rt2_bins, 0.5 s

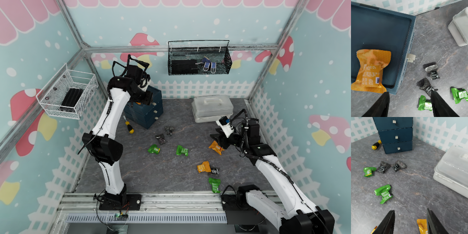R 278 -173 214, 61 62 -49, 71 -71 -1, 44. L 444 190 288, 50 -18 -85, -32 -95 1, 58. Camera -136 30 859, 63 0 -78, 0 -100 0

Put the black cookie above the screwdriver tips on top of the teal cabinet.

0 128 128 128 128 128 128 132 126 125 128 128 127 128 95
